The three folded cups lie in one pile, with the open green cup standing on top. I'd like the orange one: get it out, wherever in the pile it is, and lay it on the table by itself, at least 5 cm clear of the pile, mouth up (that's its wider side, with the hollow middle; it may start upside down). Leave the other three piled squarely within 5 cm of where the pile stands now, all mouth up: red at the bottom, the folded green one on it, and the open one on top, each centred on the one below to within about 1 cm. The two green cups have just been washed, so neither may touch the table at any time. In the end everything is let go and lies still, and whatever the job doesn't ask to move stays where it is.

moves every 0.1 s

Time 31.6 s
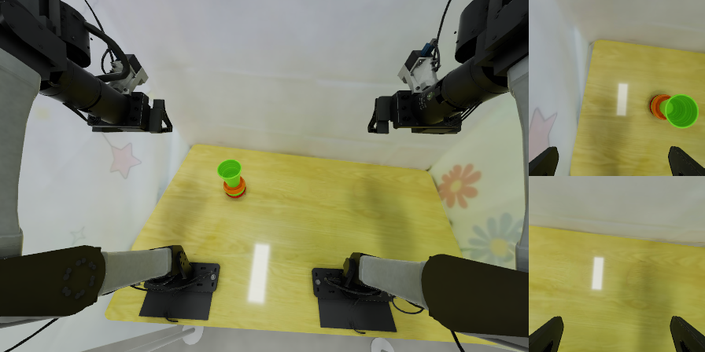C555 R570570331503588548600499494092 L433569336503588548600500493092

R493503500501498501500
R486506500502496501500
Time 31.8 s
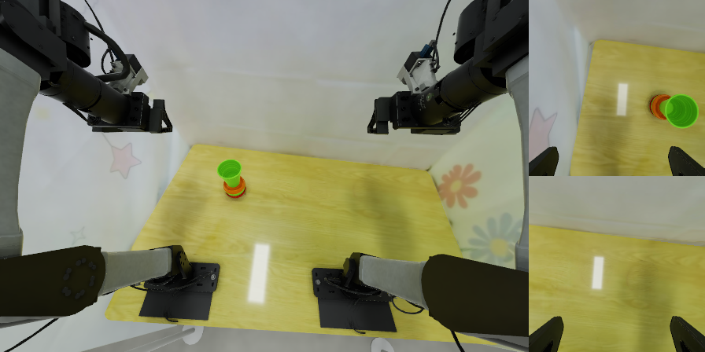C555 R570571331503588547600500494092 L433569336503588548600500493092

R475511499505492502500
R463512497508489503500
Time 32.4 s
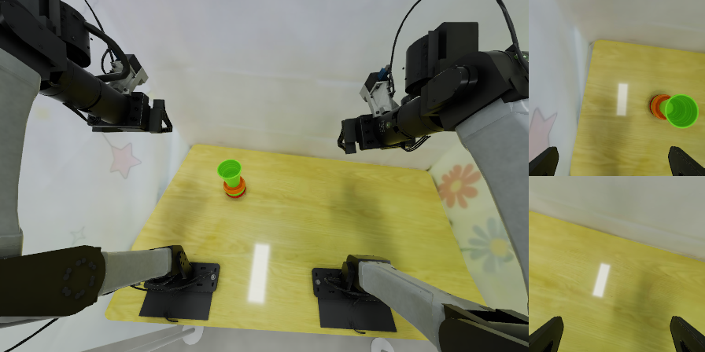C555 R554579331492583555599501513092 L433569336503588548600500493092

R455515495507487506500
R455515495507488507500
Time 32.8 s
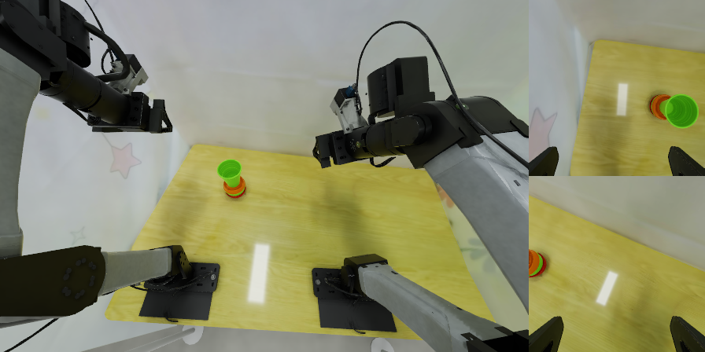C555 R541585331481578559596503526092 L433569336503588548600500493092

R457515494506488506500
R458516494506488506500
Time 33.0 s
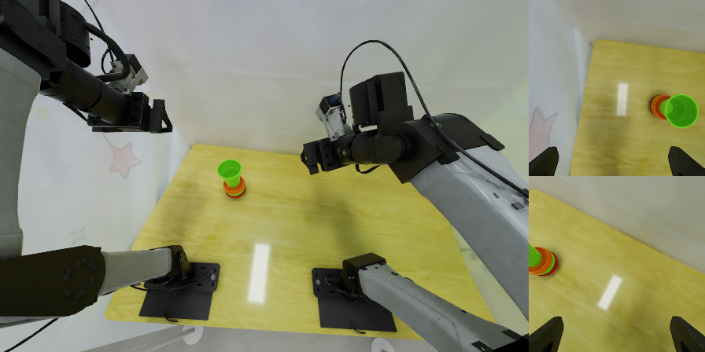C555 R532589331473575561593505536092 L433569336503588548600500493092

R460516494506489505500
R461516494506489505500
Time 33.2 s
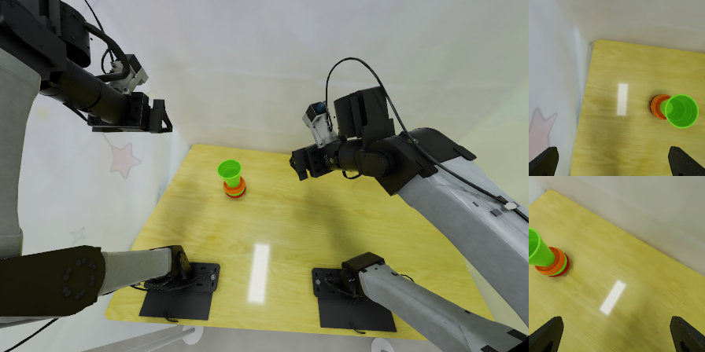C555 R524592330466572561590506543092 L433569336503588548600500493092

R461516494506489505500
R462516494507489504500
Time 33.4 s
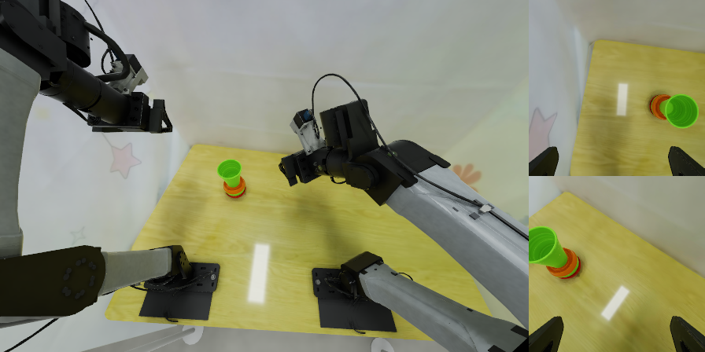C555 R517595330459568561586506550092 L433569336503588548600500493092

R462517494506489504500
R463517495506489503500
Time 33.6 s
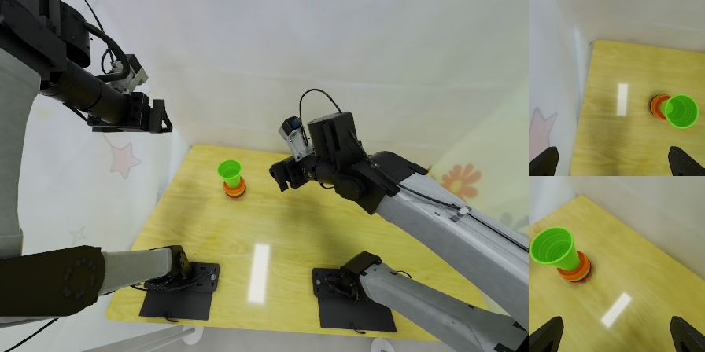C555 R511597329453564561582506557092 L433569336503588548600500493092

R463519496506489503500
R462522495505489502500
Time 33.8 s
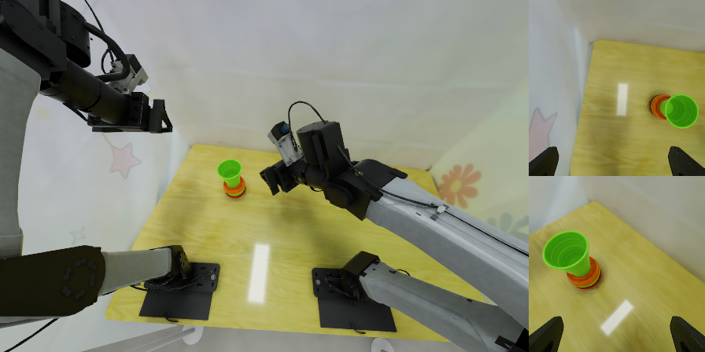C555 R504600329447560560578505562092 L433569336503588548600500493092

R463523494504489502500
R476516496503493501500
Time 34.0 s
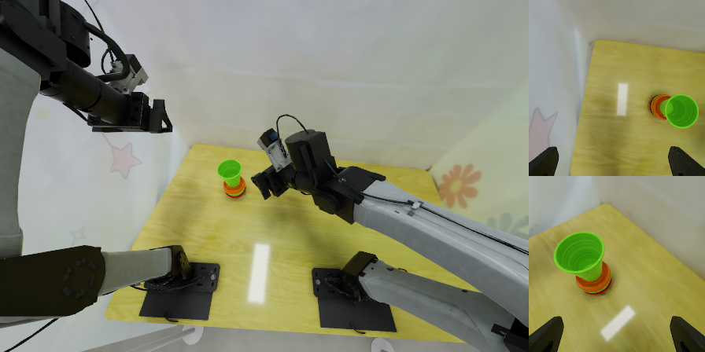C555 R498604329443558559574505567092 L433569336503588548600500493092

R480514496502493500500
R479511497504493501500
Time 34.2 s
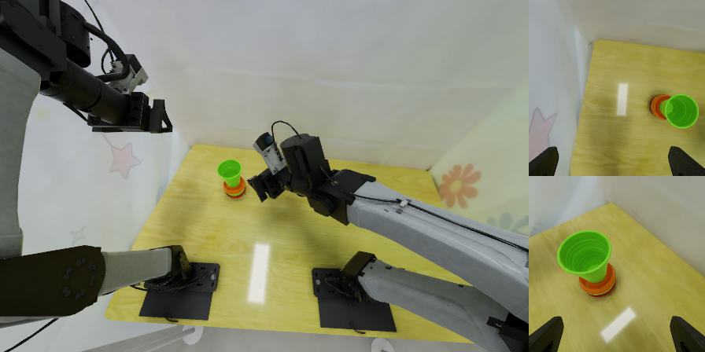C555 R495605329441556558572505569092 L433569336503588548600500493092

R476512496504492501500
R480513495503492500500
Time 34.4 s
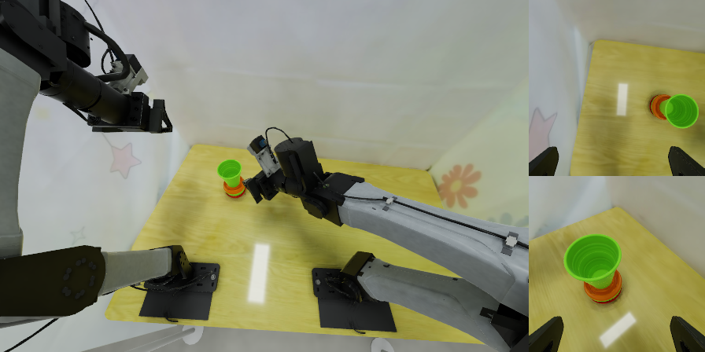C555 R491607329438554557570504572092 L433569336503588548600500493092

R483511495502493500500
R486508495502494500500
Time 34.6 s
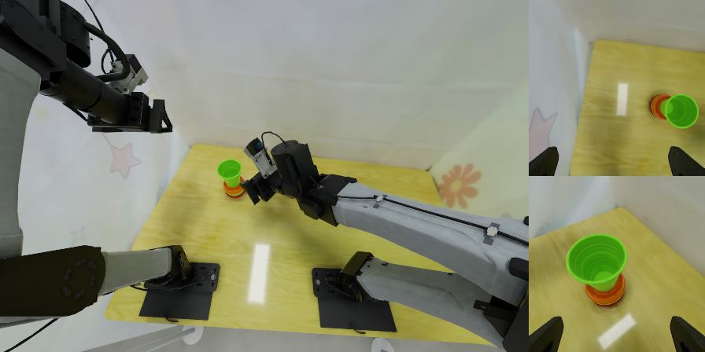C555 R489608329437553557568503573092 L433569336503588548600500493092

R488506495502495500500
R488505495502495500500
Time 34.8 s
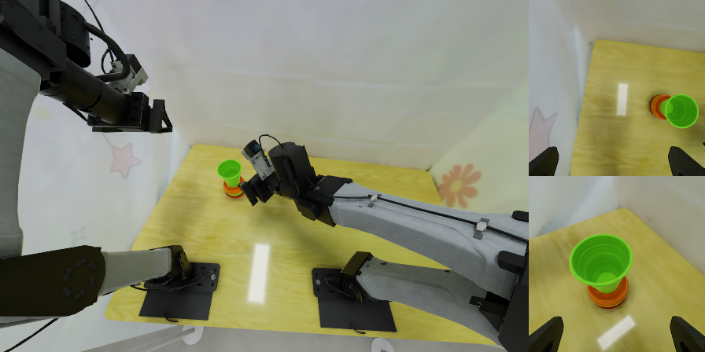C555 R488609329436553556567502574092 L433569336503588548600500493092

R489505496502495500500
R489506495501495500500
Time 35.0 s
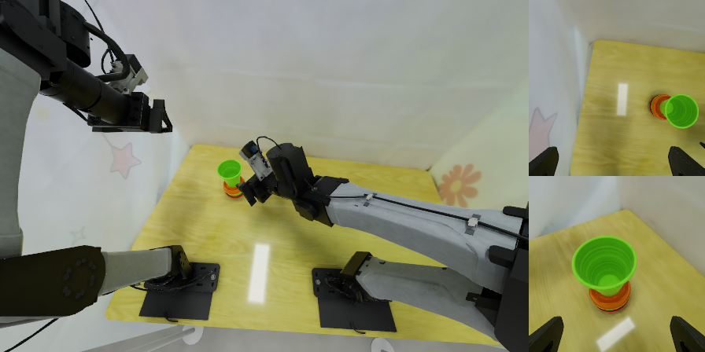C555 R486610329435552556566502575092 L433569336503588548600500493092

R489506495501495500500
R491504495501496500500
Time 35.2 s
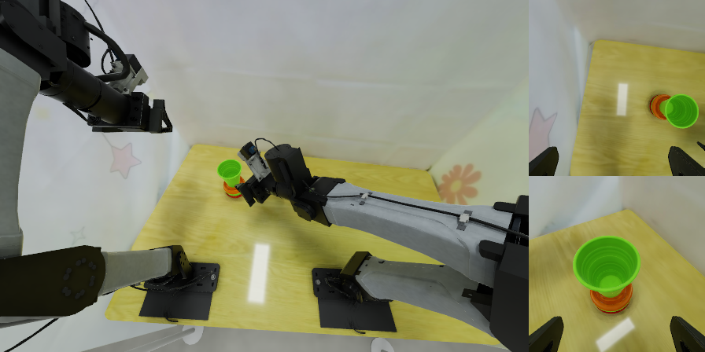C555 R485611329435552555565501576092 L433569336503588548600500493092

R493503495501496500500
R495502495501497501500
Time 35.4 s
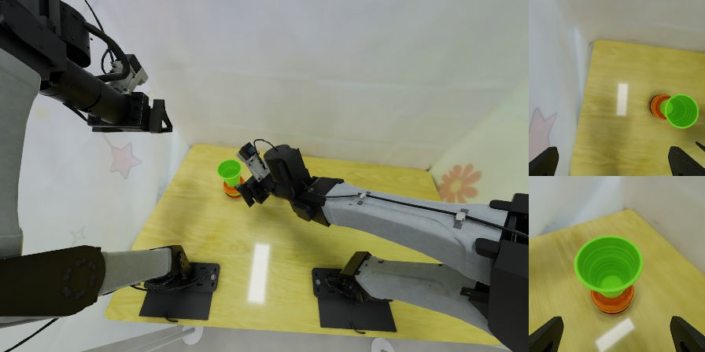C555 R485611329434552555565501576092 L433569336503588548600500493092

R496501495
R496502495
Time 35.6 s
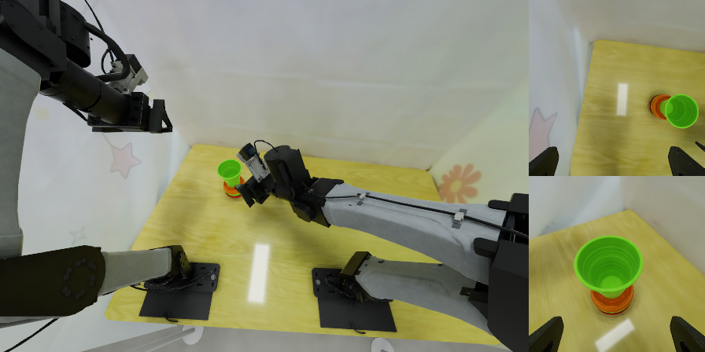C555 R485611329434551555565501576092 L433569336503588548600500493092

R496501495
R496500496
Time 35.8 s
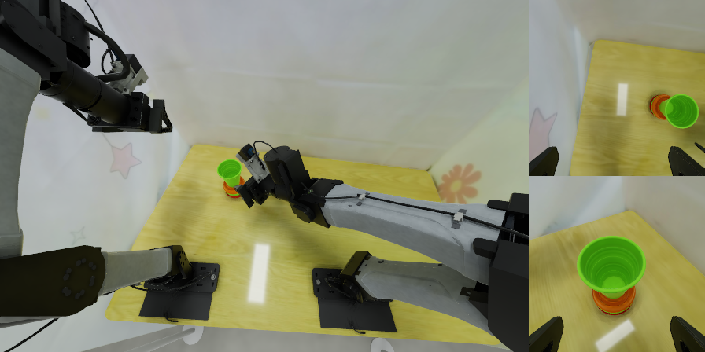C555 R484611329434551555564501577092 L433569336503588548600500493092

R498501497
R498500498
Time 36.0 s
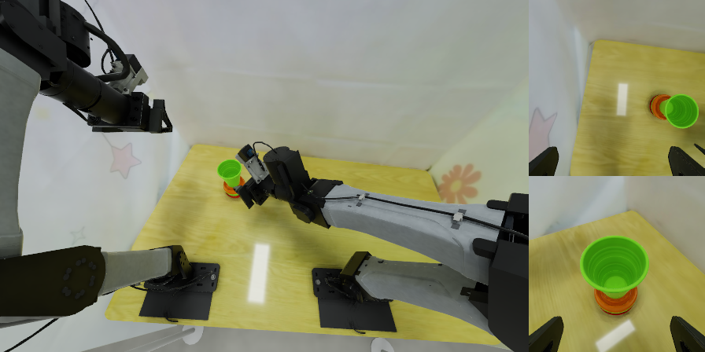C555 R484611328433551554563501577092 L433569336503588548600500493092

hold
hold
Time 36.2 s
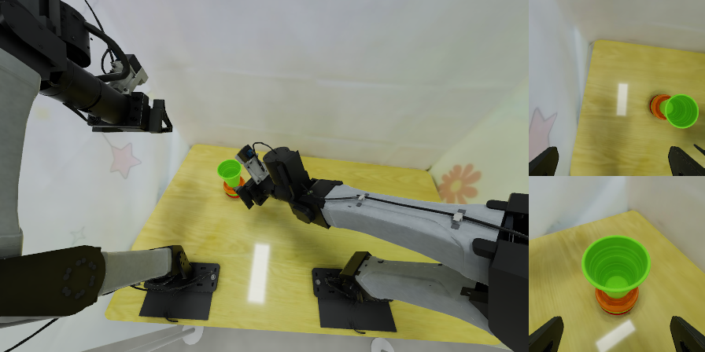C555 R484611328433551554563501578092 L433569336503588548600500493092

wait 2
R497500503
R494500505
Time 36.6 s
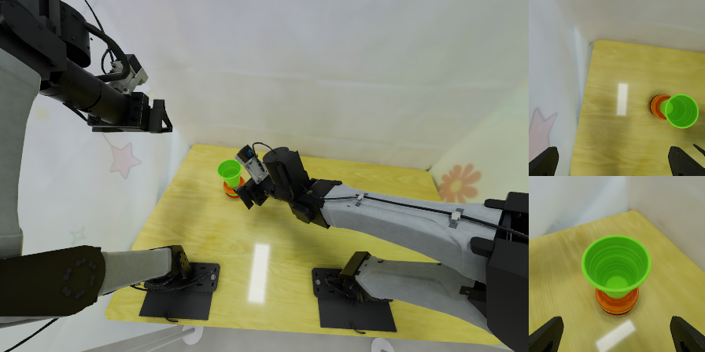C555 R483612328433551553563501578092 L433569336503588548600500493092

R486500511
R479496516
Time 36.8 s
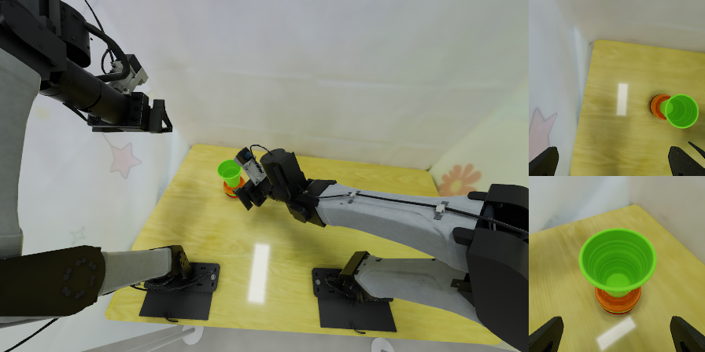C555 R482615328434554552562501578092 L433569336503588548600500493092

R481490515
R481483517503501503500
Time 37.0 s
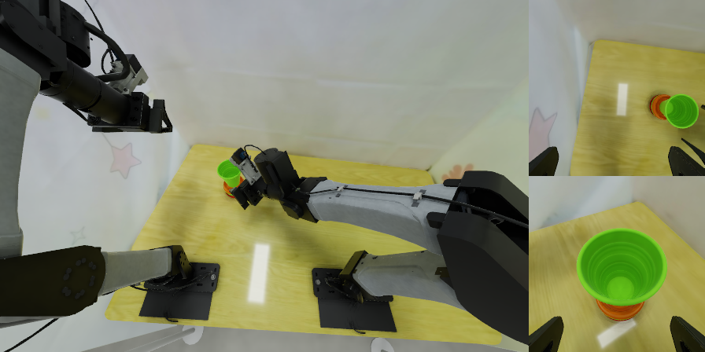C555 R479617330434555551562501579092 L433569336503588548600500493092

R482482518503502503500
R481483519503502503500
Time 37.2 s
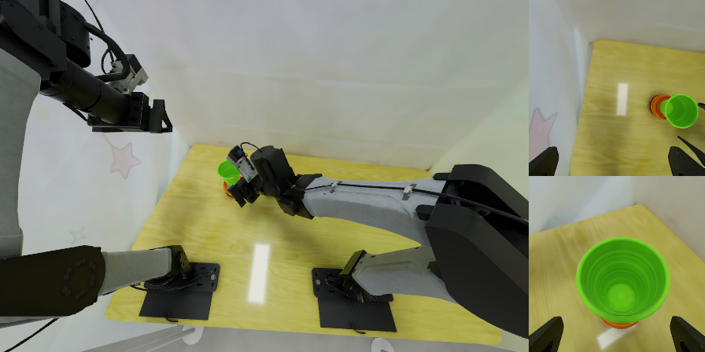C555 R477616331433554551561501579092 L433569336503588548600500493092

R484484517503502503500
R486484516503502503500
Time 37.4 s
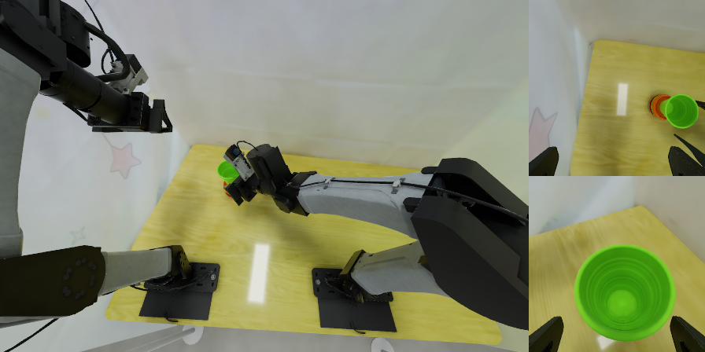C555 R475617333433555550561501579092 L433569336503588548600500493092

R487484515503502503500
R487484515503502503500
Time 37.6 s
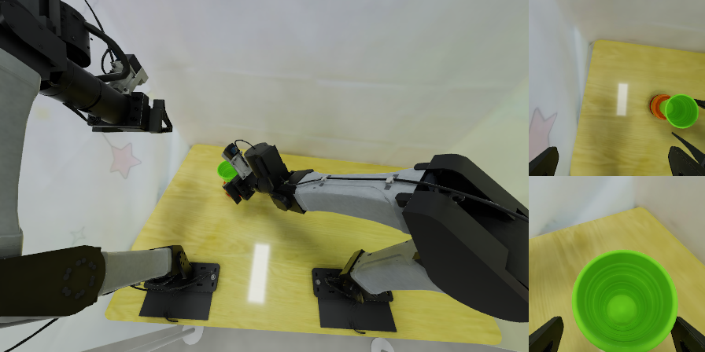C555 R474617334433555550561501579092 L433569336503588548600500493092

R489484513503502503500
R489484513503502503500
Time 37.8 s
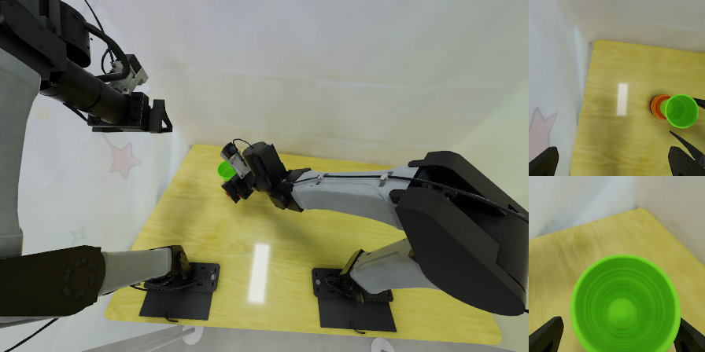C555 R473617334433555550561501580092 L433569336503588548600500493092

R489484513503502503500
R491484513503502503500
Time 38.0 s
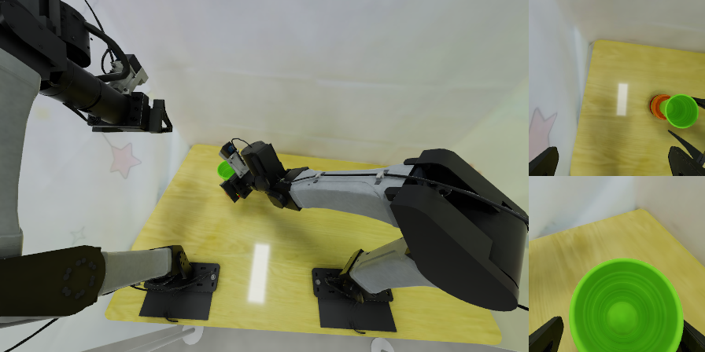C555 R472617335433555550560501580092 L433569336503588548600500493092

R493484511503503503500
R494484510503503503500
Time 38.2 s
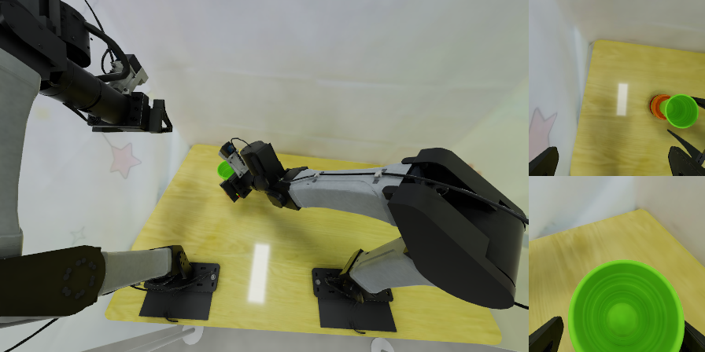C555 R471617335433555550560501580092 L433569336503588548600500493092

R494484510503503503500
R495484510503503503500
R495484510503503503500
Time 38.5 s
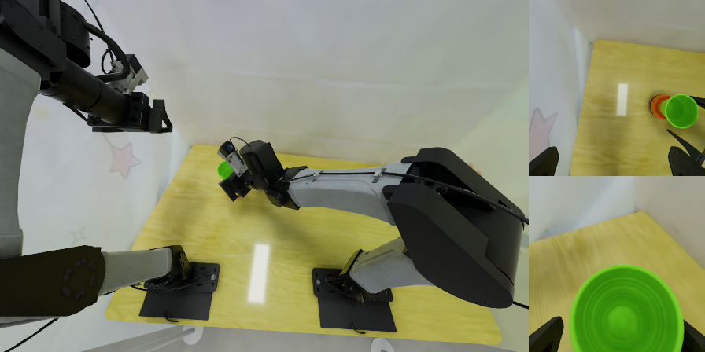C555 R471616336433554550560501580092 L433569336503588548600500493092

R497487508502502502500
R499493505
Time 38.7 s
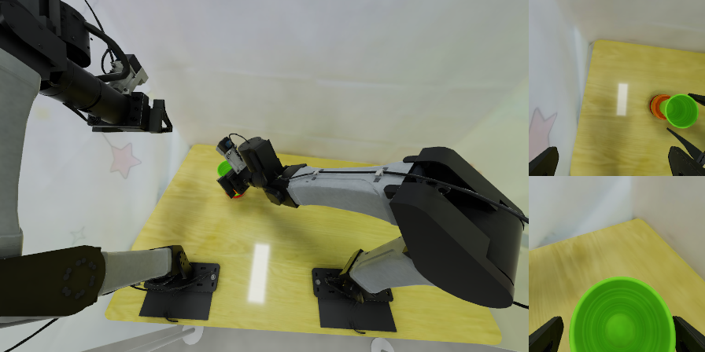C555 R470613337432552552561501579092 L433569336503588548600500493092

R500497503
hold
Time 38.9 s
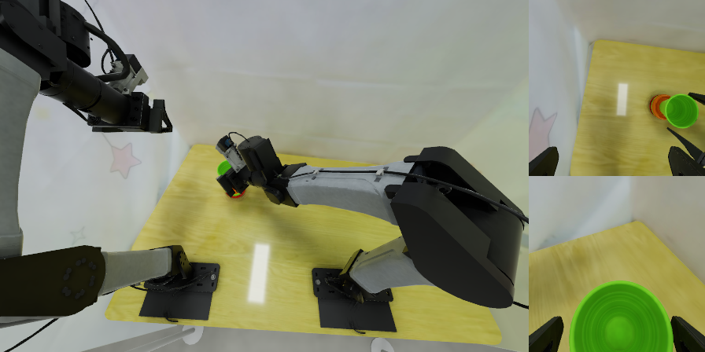C555 R470612338432551553562501579092 L433569336503588548600500493092

hold
R502502500
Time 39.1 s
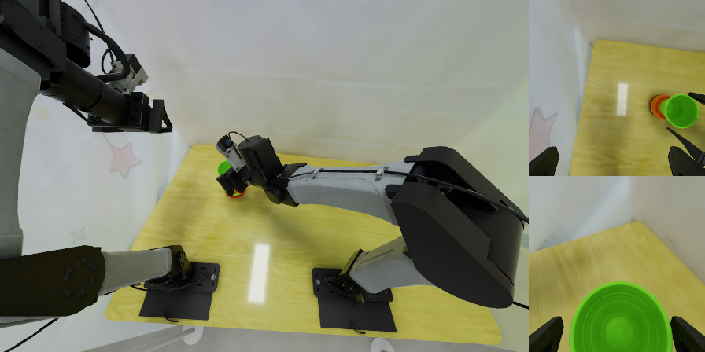C555 R470612338432551553562501579092 L433569336503588548600500493092

R501502500
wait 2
R501501501500501500495 L499505500
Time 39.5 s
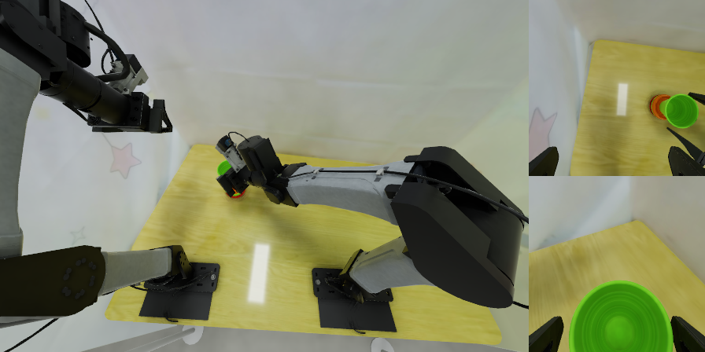C555 R470613338432551553562501579091 L433570336503588548600500493092

R502501501500501500495 L499510499500502500500
R502501501500500500492 L497522497501505500500
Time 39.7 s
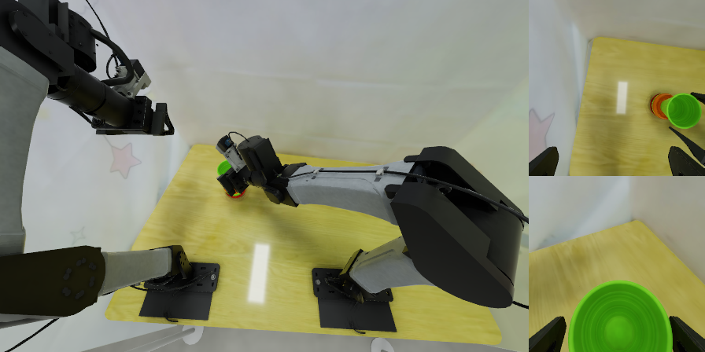C555 R470613338432551553562501579088 L433572337503588547600500493092

R501501501500500500492 L495530495502507500500
R500501500500500500492 L498535492502510500500
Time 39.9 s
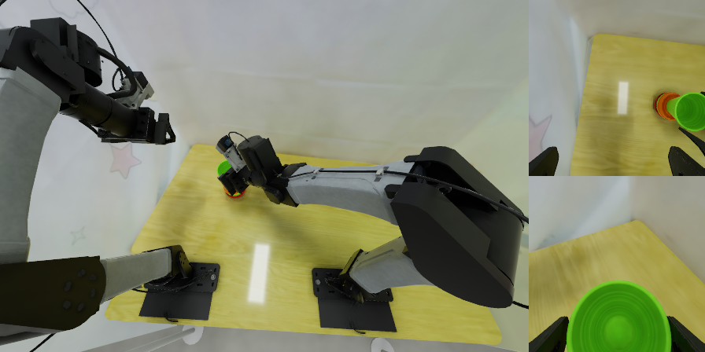C555 R470613338432551553562501579082 L432577336503588547600501492092

R500501499500500500492 L502537493502511499500
R500501499500500500492 L505532494502511499500
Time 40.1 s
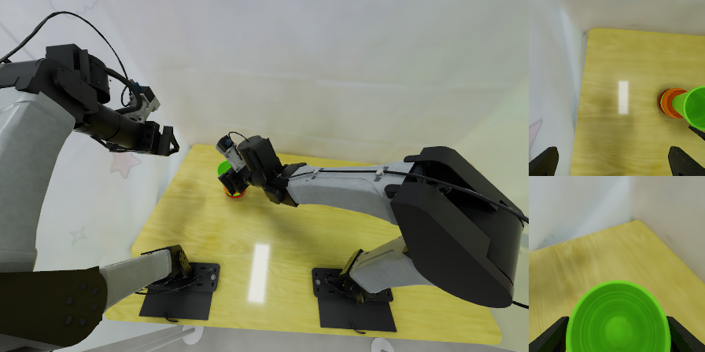C555 R470613338432552553562501578080 L431586335506588546599501487092

R500499500500500500495 L510532494502511499500
R500496500500500500495 L514532494502511499500
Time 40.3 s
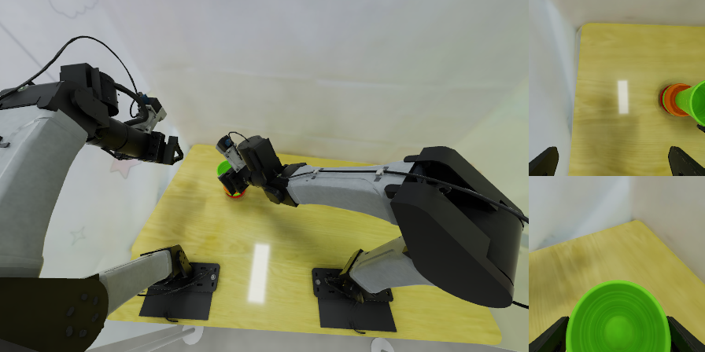C555 R470613338433552553562501578080 L432592334508588546598501482092

R500495500500500500506 L515529493502510499500
R505488501 L521528494502510499500
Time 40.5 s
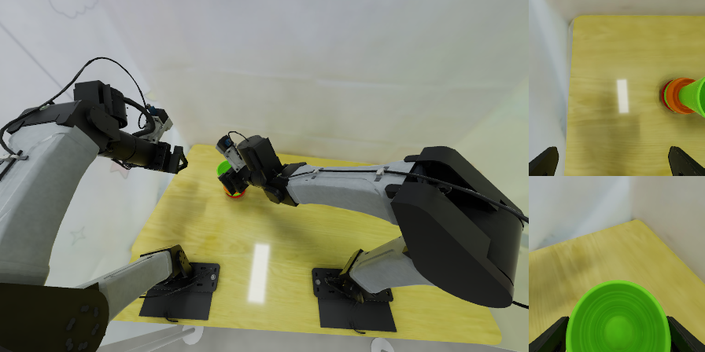C555 R470613338433552552562501578080 L434598333509588546598501479092

R509481502 L528527495503510499500
R511477502 L528525495502509498500
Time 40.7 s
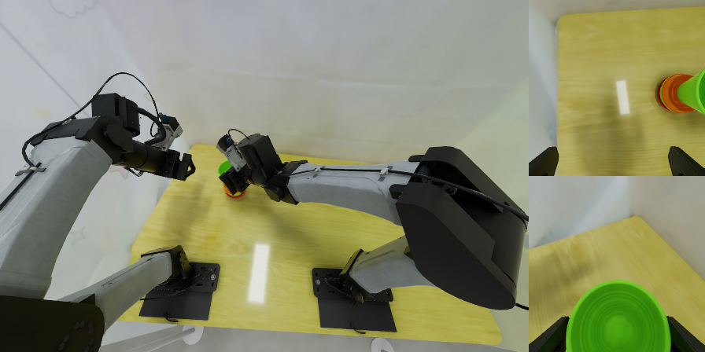C555 R472613338434555552563501578080 L438604333512588546596501473092

R522476505502499503500 L530523494501507498500
R529476507504498504500 L532523495501505498500
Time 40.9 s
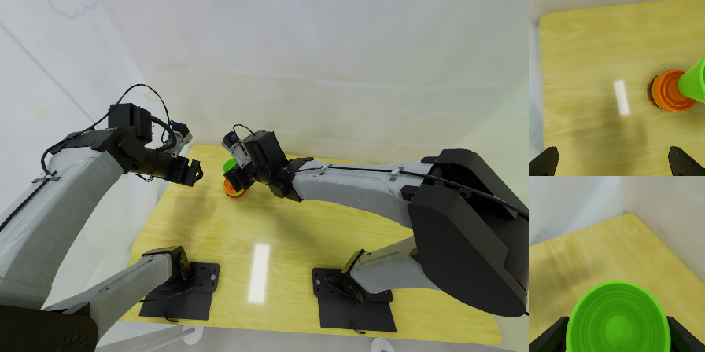C555 R476611340436555554565502576080 L443608332515588546595501467092

R530478505504497504500 L530520495501503499500
R533488499503496502500 L529520495500501499500
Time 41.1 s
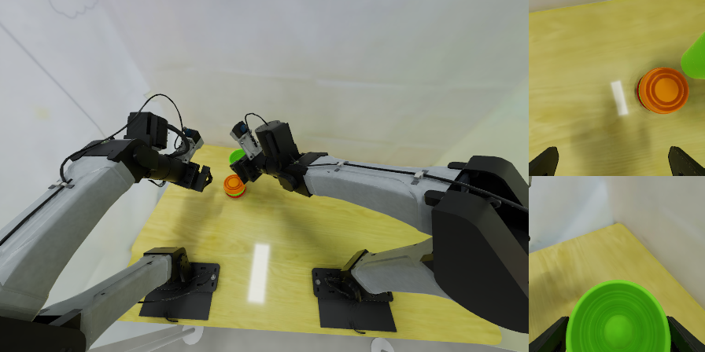C555 R481606343435551556566501575080 L449612331518587545593500463092

R535499495500494500500 L529518496501500499500
R534502494500494500500 L528517495500500499500
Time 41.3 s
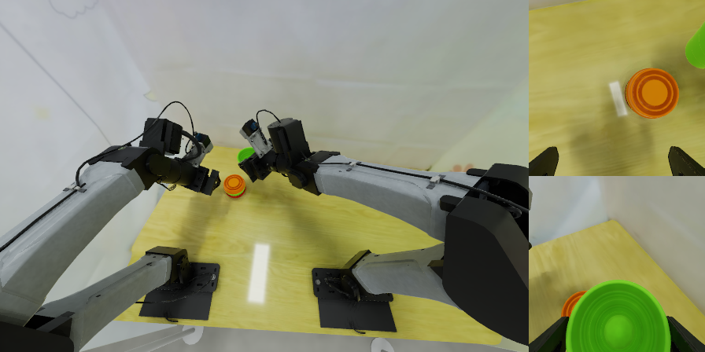C555 R488606345436552556567501575080 L455615330520587545592500460092

R520499492501494500500 L516510496
R514498490501493501500 L513507498
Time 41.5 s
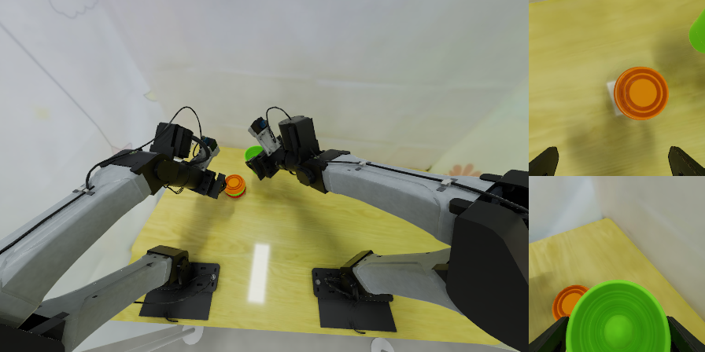C555 R492606346436552556566501575080 L458617329520587544592499460092

R515499491501494501500 L513507500501498500500
R517500492500495501500 L514508499
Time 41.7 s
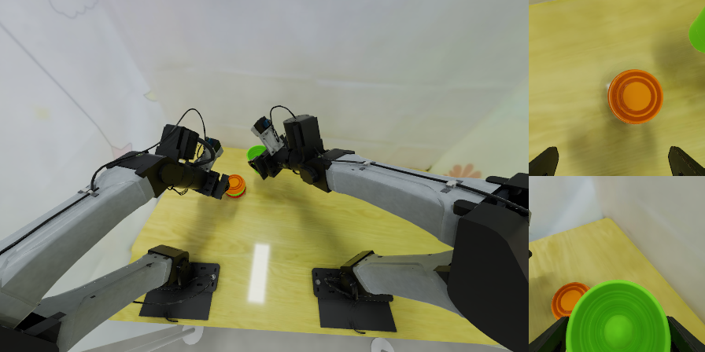C555 R494606346435552556566501575080 L461618329521587545591499459092

R515500491500495500500 L511508499
R511500490501495501500 L509507499
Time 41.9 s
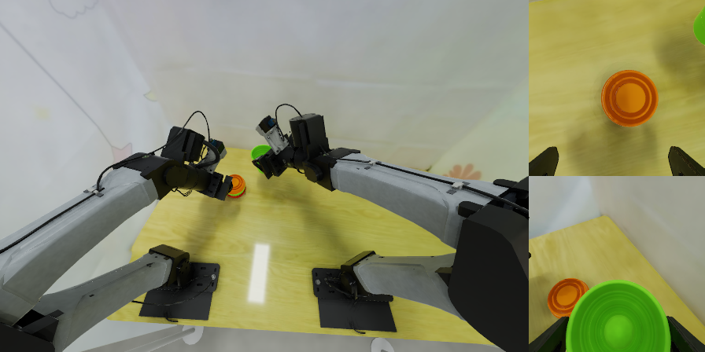C555 R497606346435552555566502575080 L463619329521587545591499459092

R509499490501495501500 L507506500500498500500
R506500490501495501500 L504504500
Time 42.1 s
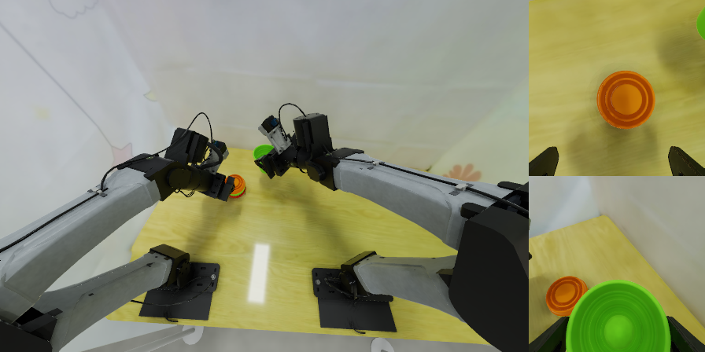C555 R499605347435552555565501576080 L464620329521587545591499459092

R505499490501495501500 L504504500
R506500490501496501500 L506504500501499500500
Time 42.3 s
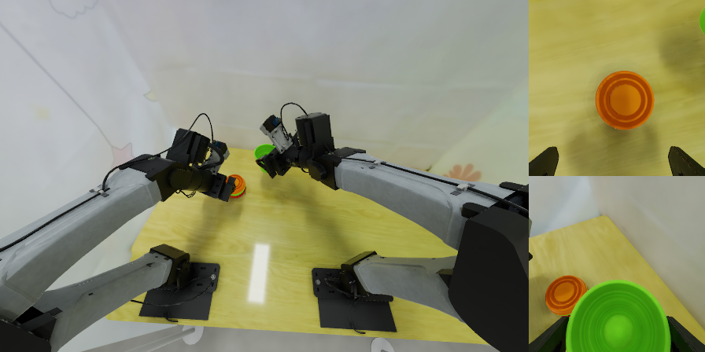C555 R499605347434552555565501576080 L464620329521587545591499459092

R508500491500496501500 L507505499
R508501491500496500500 L506505499500500501500
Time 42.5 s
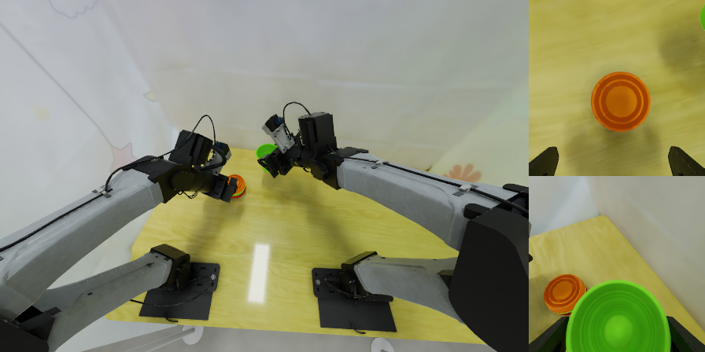C555 R501605347435552555565502576080 L466621329521587545591499459092

R504500490500496500500 L503503500
R500499490501496501500 L501502501
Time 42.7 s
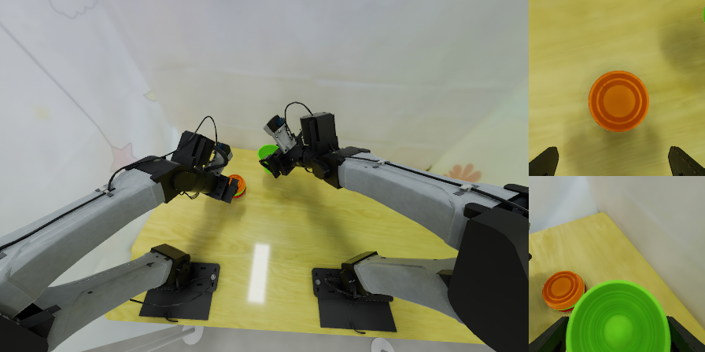C555 R502606347435553554565502576080 L466622329520587544591500459092

R499498490501496501500
R499497491501496501500
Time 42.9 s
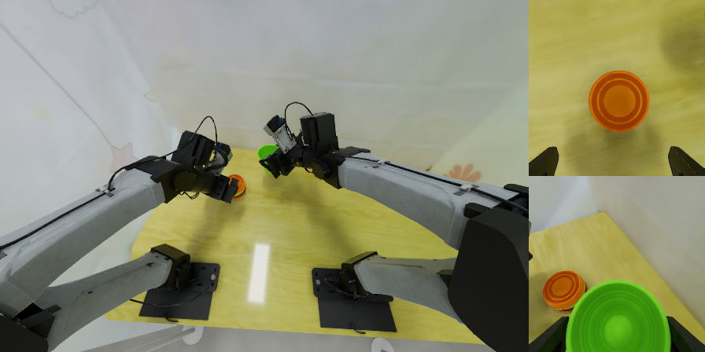C555 R502606347434553554564502577080 L466622329520587544591500459092

R500497491502497501500
R500499492
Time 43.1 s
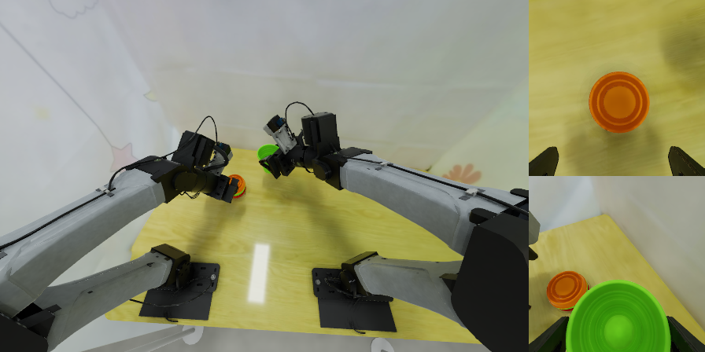C555 R502605345433552554563501578080 L466622329520587545591500459092

R500502494
R500502498
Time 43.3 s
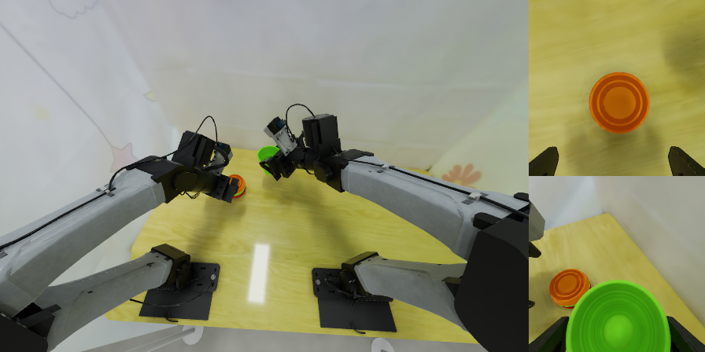C555 R502605344433552553563501578080 L466622329520587545591500459092

hold
hold
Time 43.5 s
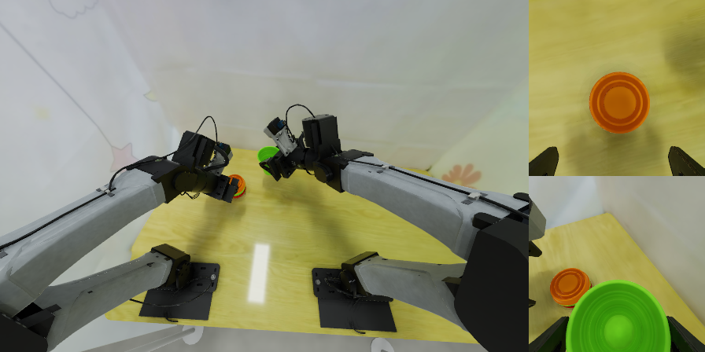C555 R502605344433552553562501578080 L466622329520587545591500459092

hold
L502503501
